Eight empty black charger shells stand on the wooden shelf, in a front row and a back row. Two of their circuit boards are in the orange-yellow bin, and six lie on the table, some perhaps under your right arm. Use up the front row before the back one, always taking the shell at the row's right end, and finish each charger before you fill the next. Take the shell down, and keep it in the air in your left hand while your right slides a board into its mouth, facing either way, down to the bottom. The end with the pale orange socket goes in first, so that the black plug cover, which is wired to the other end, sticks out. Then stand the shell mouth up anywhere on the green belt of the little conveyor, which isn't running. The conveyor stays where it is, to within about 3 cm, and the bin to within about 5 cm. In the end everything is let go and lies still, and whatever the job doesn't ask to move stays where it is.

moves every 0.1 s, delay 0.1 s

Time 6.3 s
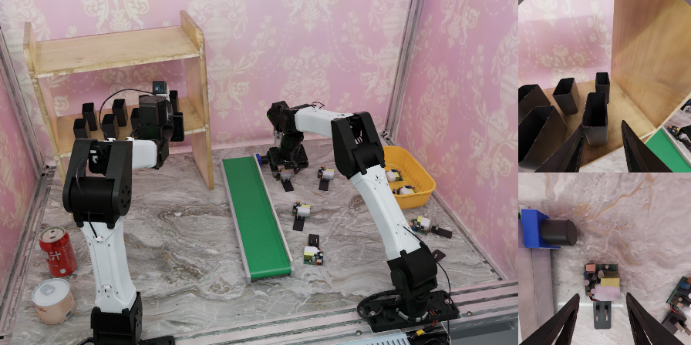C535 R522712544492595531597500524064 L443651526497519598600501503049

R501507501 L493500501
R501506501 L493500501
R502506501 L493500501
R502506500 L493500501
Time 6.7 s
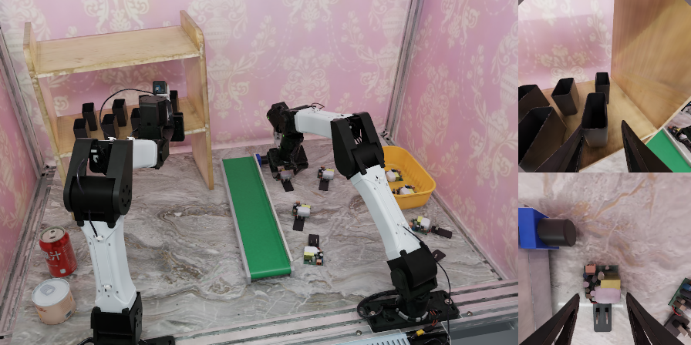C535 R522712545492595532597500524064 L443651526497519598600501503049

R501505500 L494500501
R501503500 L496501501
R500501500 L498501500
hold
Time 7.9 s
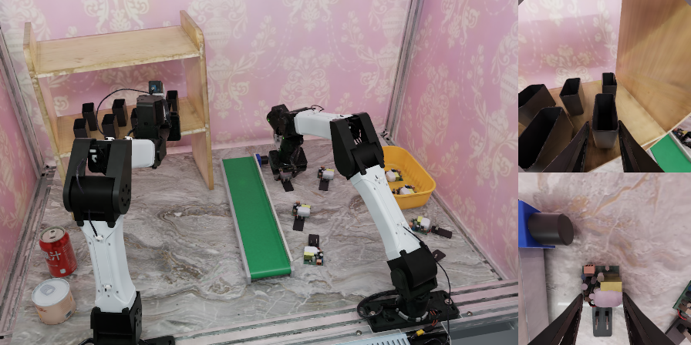C535 R522713544492595531597501524049 L440651527495519598600501505034

R501499501501500499488 L502500499500501500488
R501499501500500499494 L502500499500501500488
R501499500500500499494 L502500499500501500488
R501499501500500499494 L502500499500501500494
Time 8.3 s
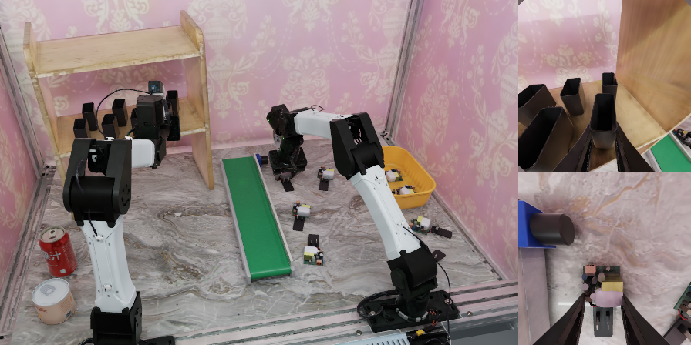C535 R522713544492595531597501524048 L440651527495519598600501505028

R501499501500500499504 L502500499500501500494
L502500499500501500494
L501500499500501500504
R502485496 L501496490
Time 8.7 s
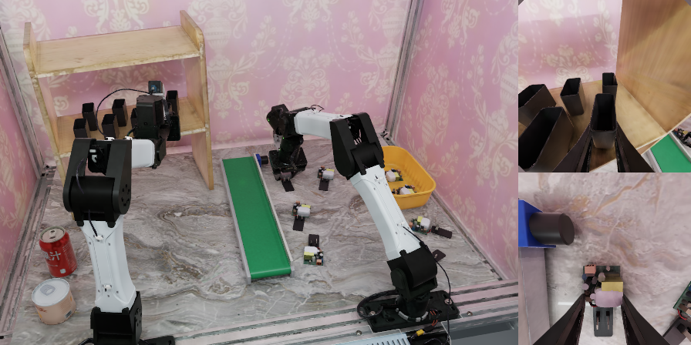C535 R522713544492595531597500525048 L440651527495519598600501505028

R504471490499498500500 L502492481
R504463488 L502490475
R503455479497495502500 L503490466501501501500
R499448473497493503500 L503491460502502502500
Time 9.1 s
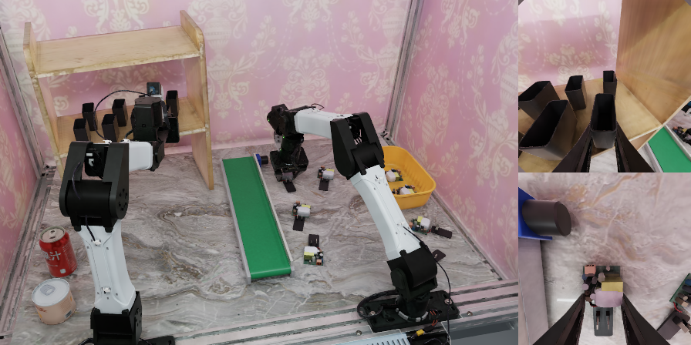C535 R524710540495597525596498527048 L440650519495519598600501505028

R494447467497491505500 L507496459504507508500
R492453461496490506500 L511497462507512513500
R490463454494489505500 L519500470510517518500
R488470451492489505500 L525503475511519520500
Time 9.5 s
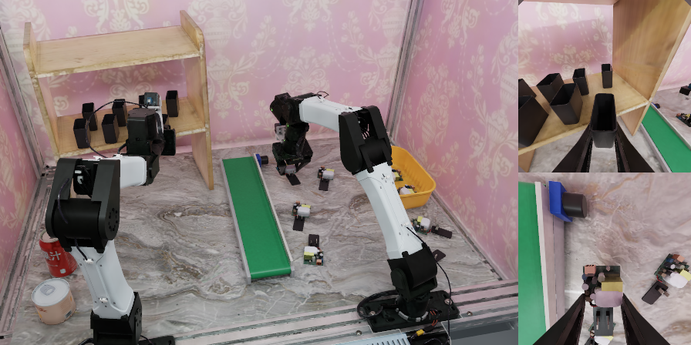C535 R524700532491597521594501533048 L442652508501517599600509498028

R488472452492489505500 L530508482511521522500
R489471452493489505500 L532508485512521522500
R491470452493489505500 L533503487514521522500
R491469452493489506500 L535504488515521522500
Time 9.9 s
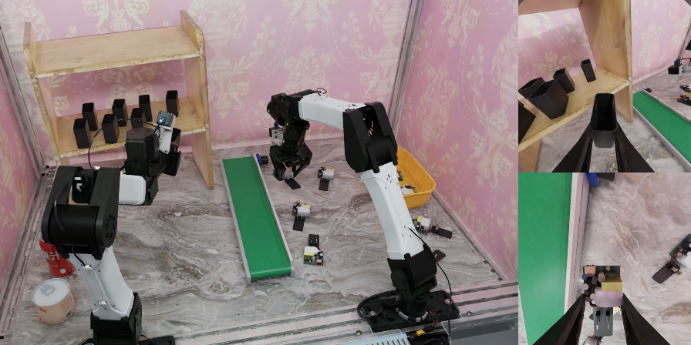C535 R521696519489599512590505542048 L448658503516513598594528481028

R491469452493489506500 L537507488514522522500
R491471451492490506500 L537512488513522522500
R491472450492490505500 L536513487513521522500
R491472449491490505500 L536514486513521521500
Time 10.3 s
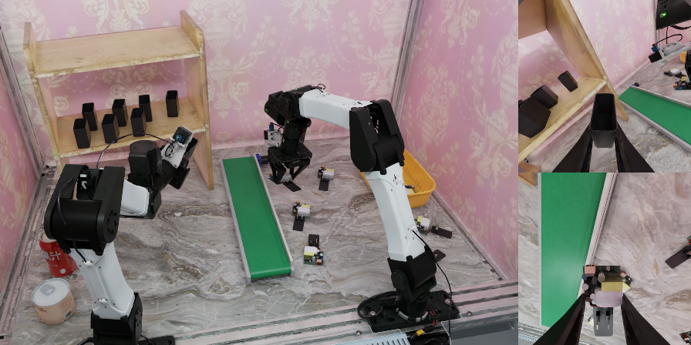C535 R519690507486599504586510551048 L458663500533510594581548467028

R492473449491489505500 L536515486513521521500
R493473448491489505500 L535515486513522521500
R495473447491490505500 L535516485513522522500
R495473447490490505500 L535517484513522522500
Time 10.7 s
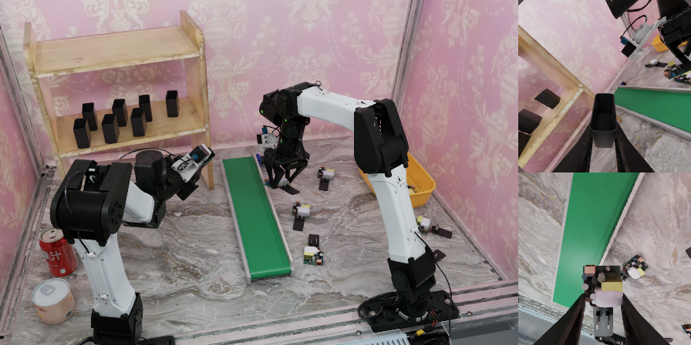C535 R516684493484599494579516559048 L468670497550510586559568457028

R495474450490491505500 L536518483512521521500
R496475452491491505500 L535520483511521521500
R497478457492492504500 L532521484510520520500
R497479460492493504500 L528520485509518519500
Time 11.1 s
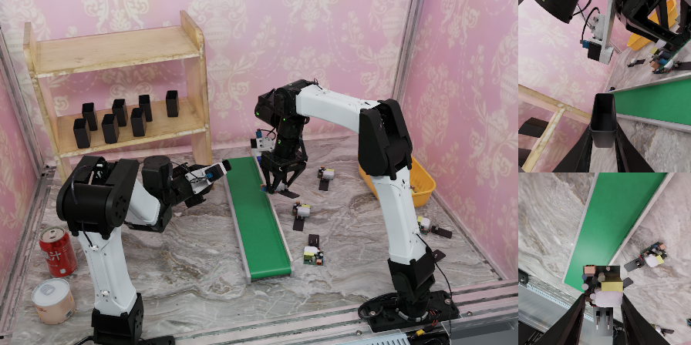C535 R514680484484598487574521564048 L476674494562513577539580455028

R495482466494496504500 L525519487508516516500
R493484471495498504500 L522516489506514514500
R491486478497499504500 L519514491505512512500
R491488482497500504500 L517511493504511510500
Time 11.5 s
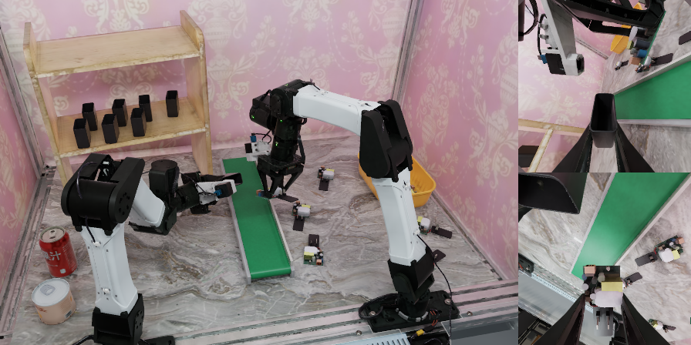C535 R512678477484597483570523567048 L482680490569518570521587456028

R491489487498501504500 L515509494504510508500
R491490491498502504500 L514509495503509507500
R490491493498502504500 L513508494502508506500
R489493495498502504500 L513507495502507506500
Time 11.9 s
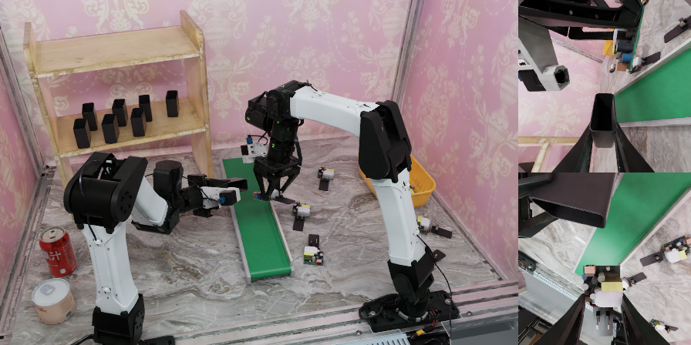C535 R510677476484597483570524568048 L485682489572521566512590458028

R489496496498502503500 L512507495501506505500
R488499496497502502500 L512508495501505504500
R490499495497502502500 L510507496500504502500
R493498495497502502500 L507506497499503501500
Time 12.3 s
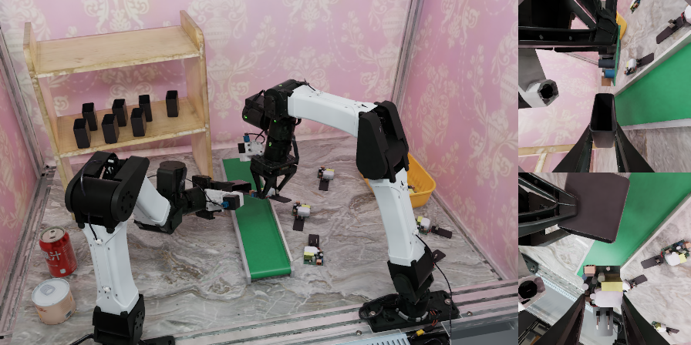C535 R508678477483597483570524567048 L487683488574523563506591459028

R496496494497502502500 L505504499
R496495494497501503500 L504502499
R496496494497501503500 L504502499
R496496494497501502500 L504502499
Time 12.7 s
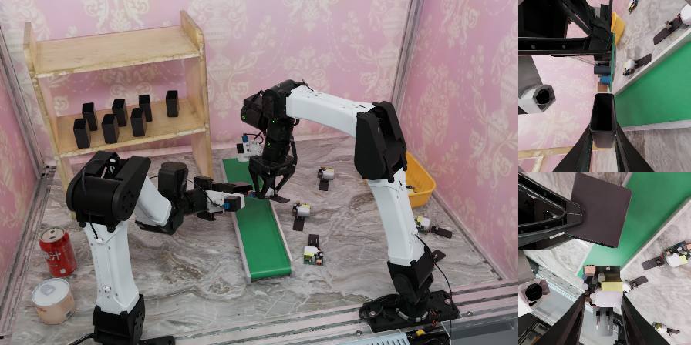C535 R508678477483597483570524567048 L487684488574523563506591459028

R497496494498501502500 L504501499
R498497496 L503500499
R499498496 L502499499
R500498498
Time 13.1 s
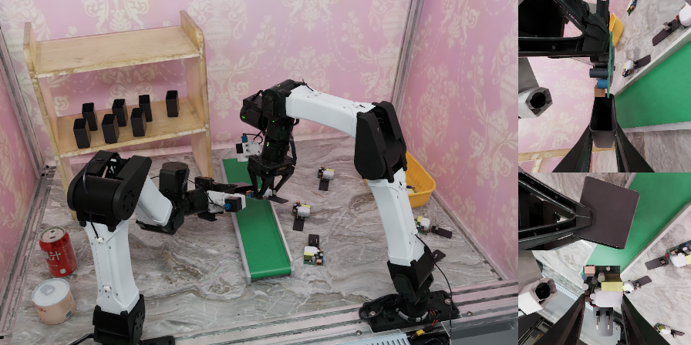C535 R507677476481596481570527566048 L488684488575523562506591459028

R501498499
R501499499
hold
hold
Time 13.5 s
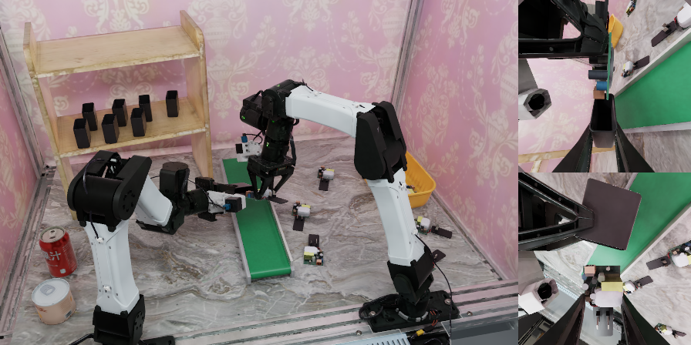C535 R507677475481596481570527566048 L488684488575524562505591458028

R502499500
R501499500
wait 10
R498501501
R495502502499501499500
R493503502
R490504503499501498500
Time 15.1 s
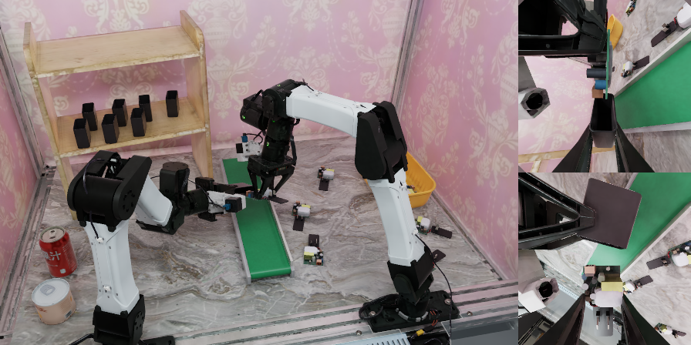C535 R506676475481596481570527566048 L489684488575524562505591458028

R488508504498501497500
R489511504497501497500
R492513505497501496500
R494512506497501497500
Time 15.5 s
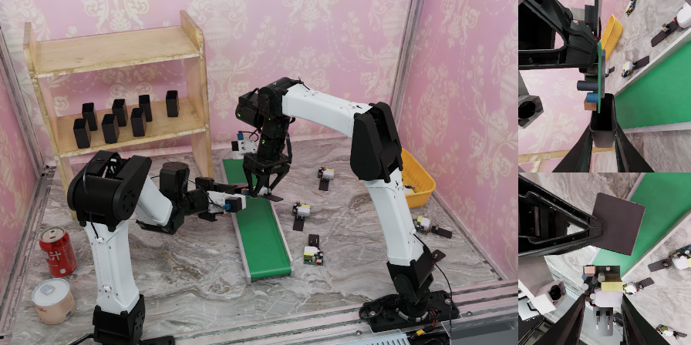C535 R504676476481596481571527565048 L489684488575524562505591458028

R493511507
R493511508
R493512509
R493512509
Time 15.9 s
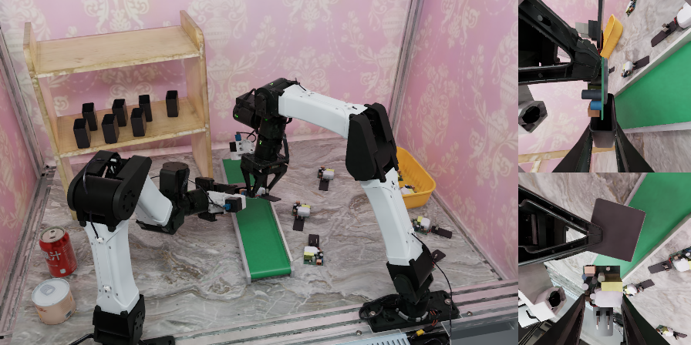C535 R502677477481596481571527565048 L489684488575524562505591458028

R497512509
R500511508
R502511508
R503511509
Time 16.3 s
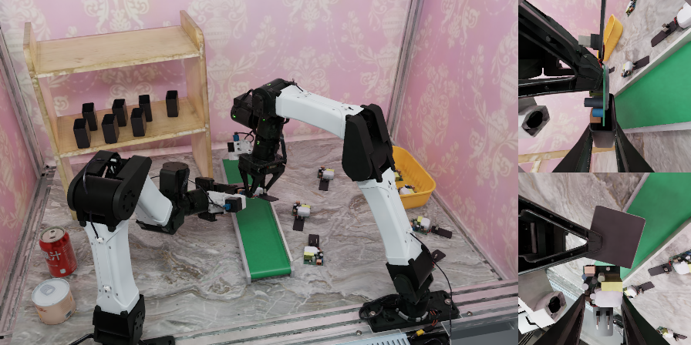C535 R502678478481596481571527565048 L489684488575524562505591458028

R501512510
R498514510
R496514509
R494514509500500498500
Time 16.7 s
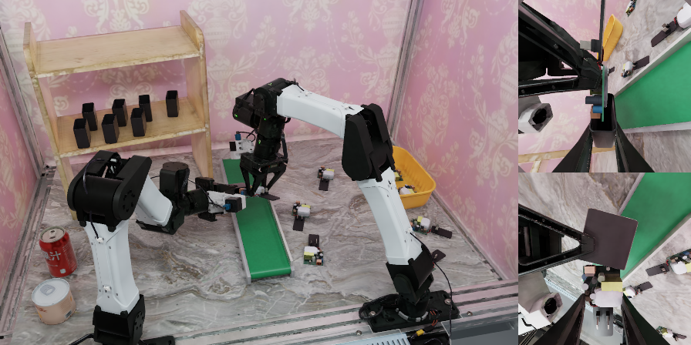C535 R502679480481596481572527564048 L489684488575524562505591458028

R493513509500502498500
R494512509501503498500
R492513509502507497500
R490515509504510497500
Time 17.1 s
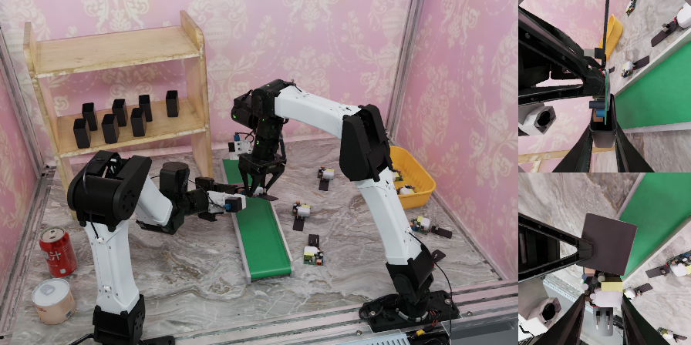C535 R501679480481596481573526563048 L488684488575524562505591458028

R491515509504510497500
R490515508505512497500
R490512508506514497500
R491509507506512498500
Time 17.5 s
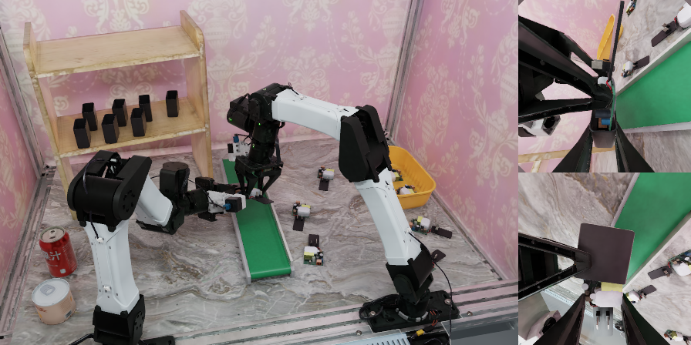C535 R499682481483597486579522557048 L488684488575524562505591458028

R491505508505511498500
R491503509503511498500
R491503509502510497500
R492503508502507498500
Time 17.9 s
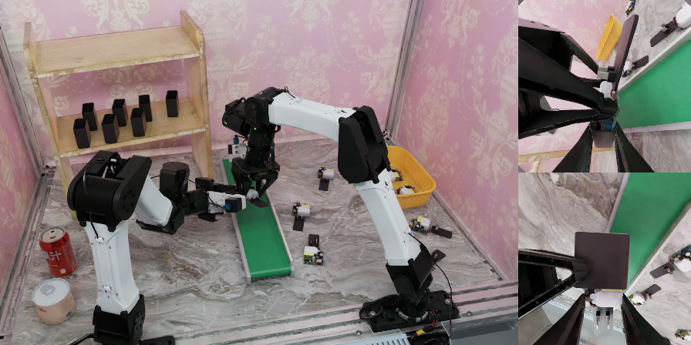C535 R497681482483598492585519549048 L488684488575524562505591458028

R494508506501504497500
R496511505500502498500
R496511505
R496511505
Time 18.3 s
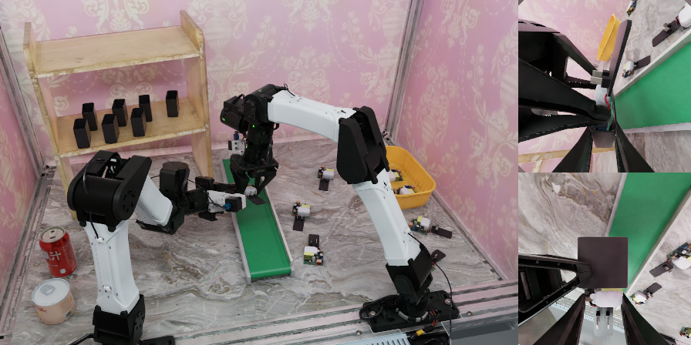C535 R496681482483598493586518547048 L489684488575523562505591459028

R496511505
R496509505
R497505504
R498502503
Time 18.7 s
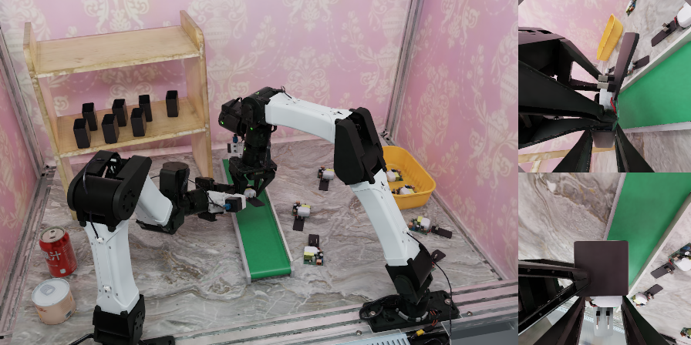C535 R496683483485598492587517546048 L488684488575524562505591458028

R499501502
hold
hold
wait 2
R500500500500500500514
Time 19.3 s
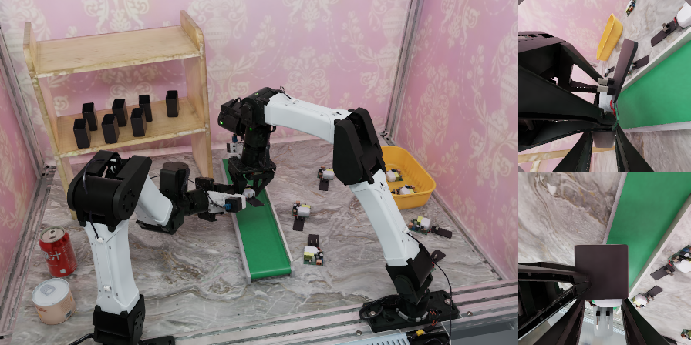C535 R495684483484599493587517546048 L488684488575524562505591458028

R500500500500500500507
hold
hold
hold
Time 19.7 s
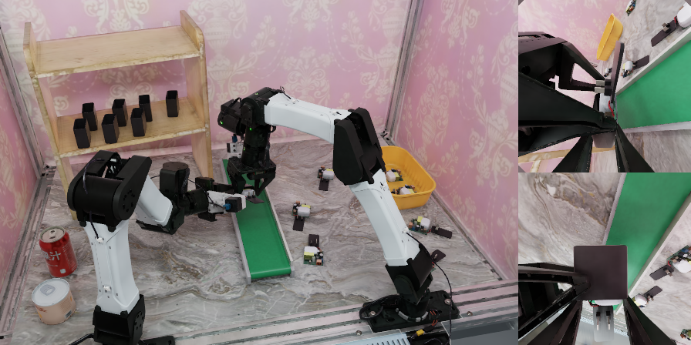C535 R495684483485599493587517547055 L488684488575524562505591458028

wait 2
R502499497501500500500
R503497496502501501500
R504496495503501501500
R504492494504501503500
R503485495506500504500
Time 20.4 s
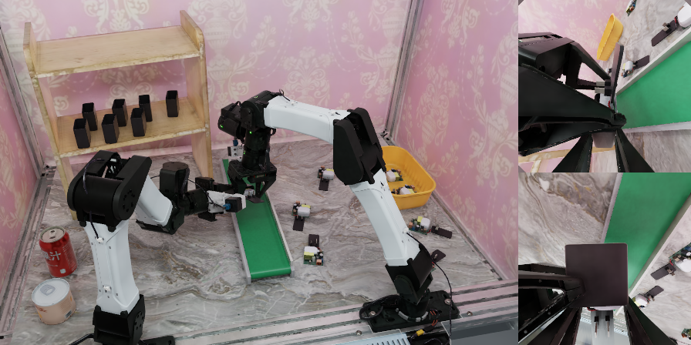C535 R496686482486599493587516546055 L488684488575524562505591459028

R504482495507500505500
R505482496507500505500
R506484495506501504500
R504486497505501503500
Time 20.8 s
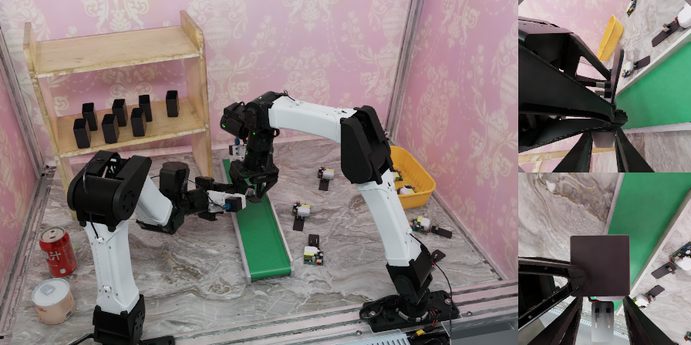C535 R497684481483598496587517546055 L489684488575523562505591459028

R503488499504501502500
R503490499504500502500
R504491499503500501500
R504491498503500501500
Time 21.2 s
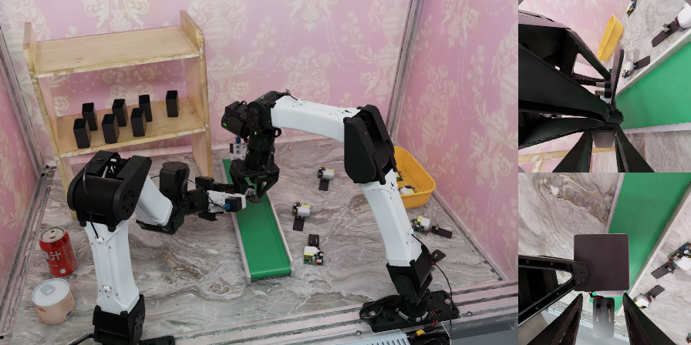C535 R497683481482598498587517546055 L489684488575523562505591459028

R504490498
R504491498
R503494499
R502498500
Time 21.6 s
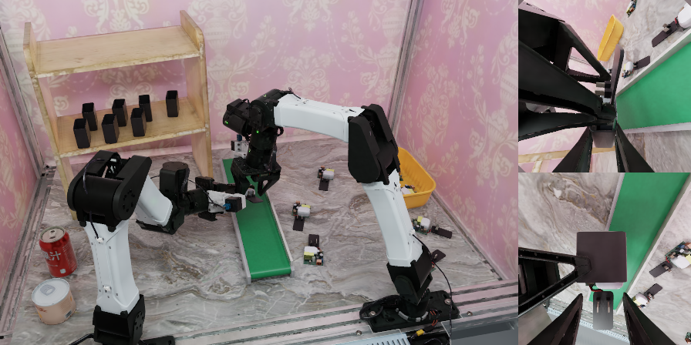C535 R498680480480598500587517547055 L489684488575523562505591459028

hold
R500503500
R500503500
R500503500
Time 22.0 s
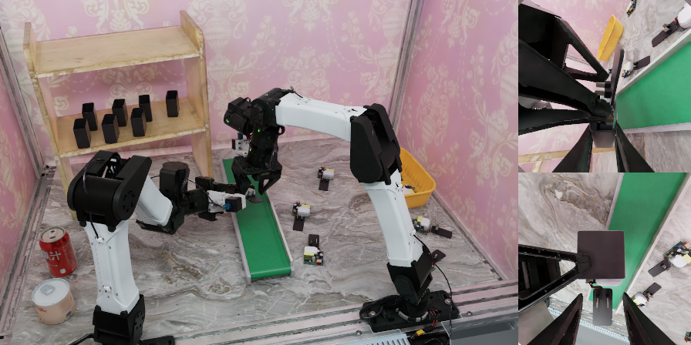C535 R498680480481598501587517547055 L489684488575523562505591459028

hold
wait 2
R500501500499500500494
R500501500499500500494
R500501500499500500488
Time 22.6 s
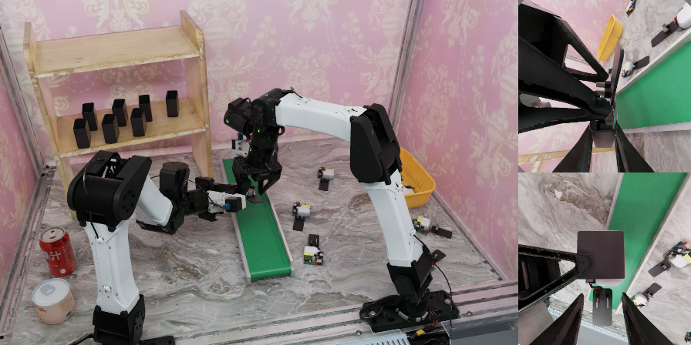C535 R498681480480598501587517547049 L489684488575524562505591458028

R500501500499500500488
R500501500500500500488
R500501500500500500491
R500501500499500500495
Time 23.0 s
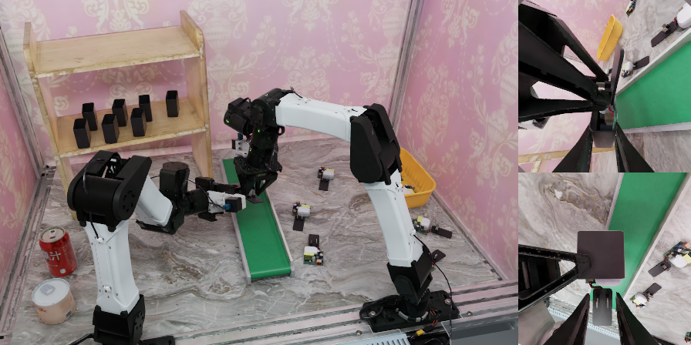C535 R498681480480598501587517547032 L489684488575524562505591458028

hold
hold
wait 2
R497503503503500501500
R495505506506501503500
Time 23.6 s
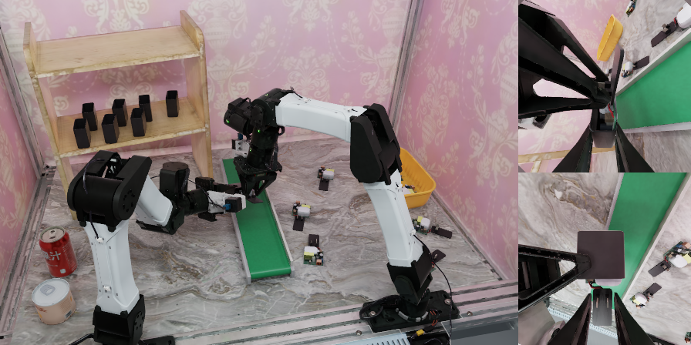C535 R498681480480598501587517547031 L489684488575524562505591458028

R493507510508502504500
R492503512511502506500
R490495515514503508500
R489491515515503509500
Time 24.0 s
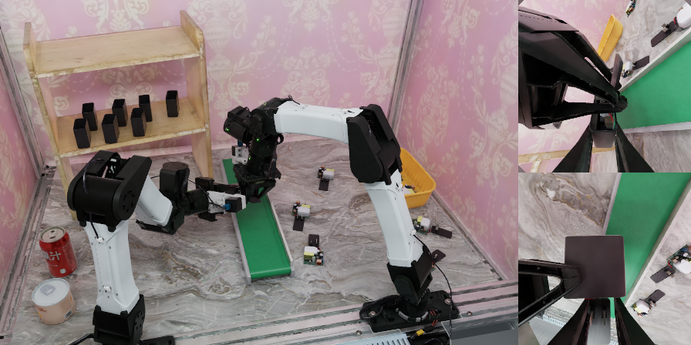C535 R497687482480598504587516546031 L488684488575524562505591458028

R490487514512502508500
R492486511510502507500
R497472510507501505500
R502457510507501505500
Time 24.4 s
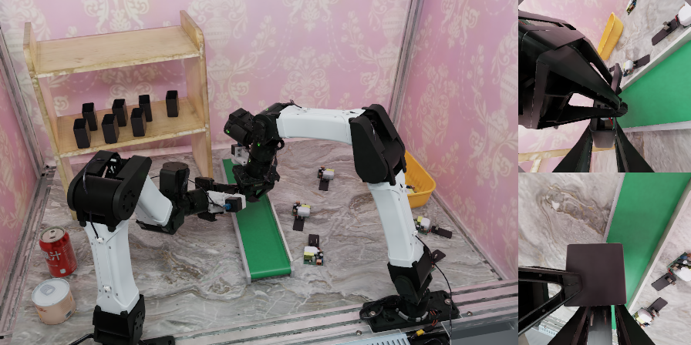C535 R496687483477597510587516547031 L488684488574524562505591458028

R504448511506501504500
R517453512506498503500
R532465513505495501500
R544484505505487499500
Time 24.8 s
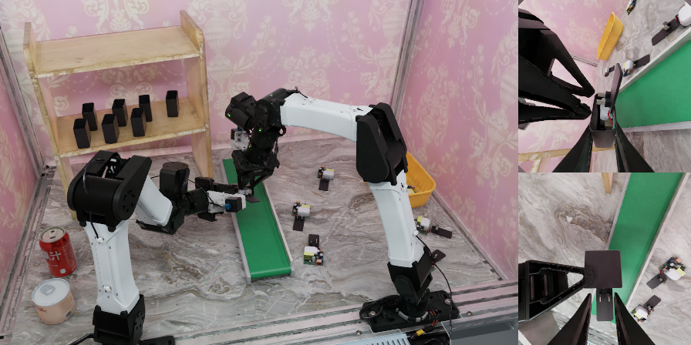C535 R498676487473595514586517547031 L488684488575524562505591458028

R545496496506479499500
R538505483507473499500
R527506479509470501500
R521506478511469503500 L501499509498495495500
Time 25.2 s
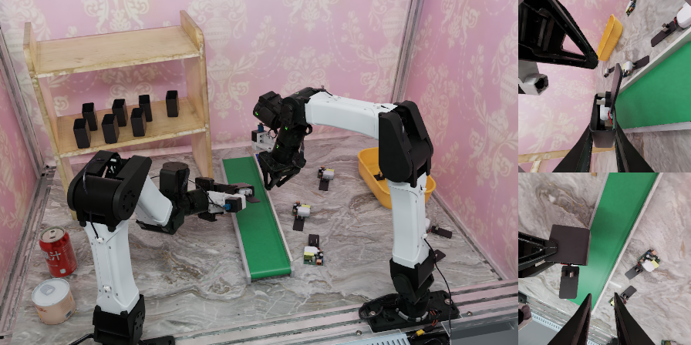C535 R514680484476597511577512562031 L488684488575524562505591458028

R520506479511468504500 L502499518496489489500
R520506480511468504500 L503499526494484484500
R520507482511469504500 L501502533492480482500
R521509481511469504500 L499498537492477481500
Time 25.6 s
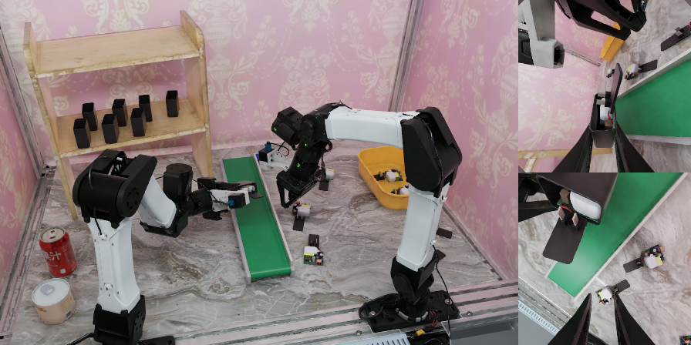C535 R523685475473596508556508582031 L491686491572520566519586453028

R521510480511469503500 L497492540494476480500
R520509480510469503500 L497490541495475480500
R519509481510470503500 L495493540494475479500
R517508484509473503500 L495496539493475479500
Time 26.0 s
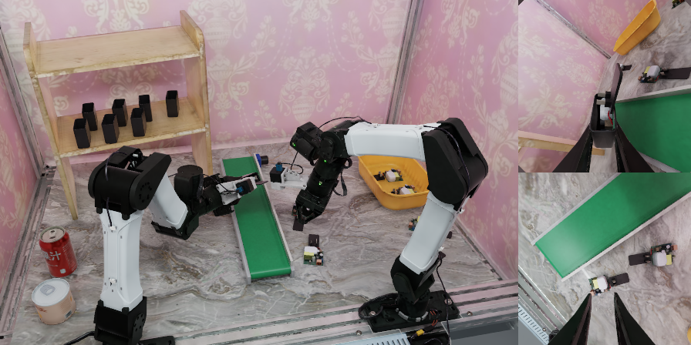C535 R532691467472596506531503595031 L493684500562513578542578453028

R515507485508476503500 L494497538493475479500
R511505489507481503500 L493497538493475479500
R508504490506484503500 L493498537493475480500
R505505492504489503500 L492500537492475480500
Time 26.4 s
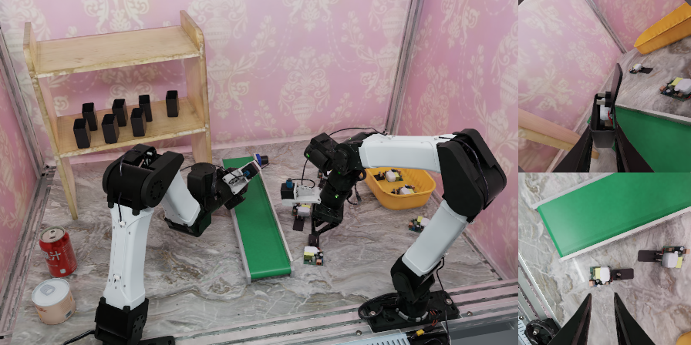C535 R538694462471595506511498599031 L494682510546508589567562460028

R503505494503493503500 L492503536491475480500
R501505496502496503500 L492507535490475480500
R500505498502497503500 L491511534489474481500
R498505499502498504500 L491513533489474481500
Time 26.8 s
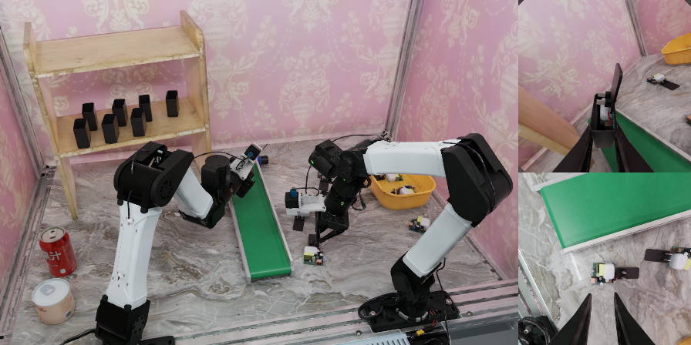C535 R540697461471595505508497600031 L495679519531506595583547470028

R498505500502498504500 L491514532488475482500
R497505500502499504500 L490515531488475482500
R496504501502499504500 L490517531488475482500
R496501501502499503500 L491519530488475482500
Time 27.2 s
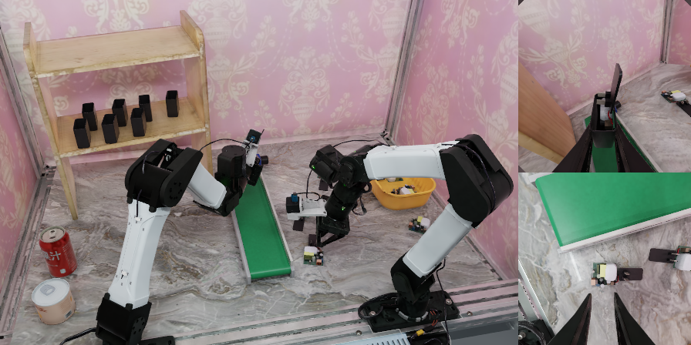C535 R540700461470595505507497600031 L496677529512509599596524486028

R496499501501499503500 L491521529487475483500
R496498501501499503500 L491524527487476483500
R497498500 L490527525487476484500
R497498500 L490531521489481489500
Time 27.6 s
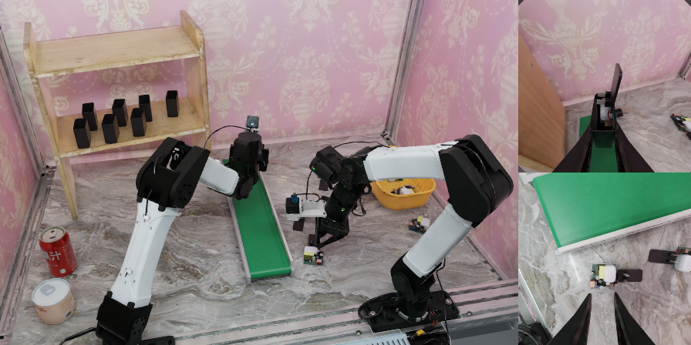C535 R539700461469595506507496600031 L496677538497516599600504503028

R497498499 L490535517490485495500
R498498499 L490536511492490499500
L490533510494492501500
L490527509497494502500
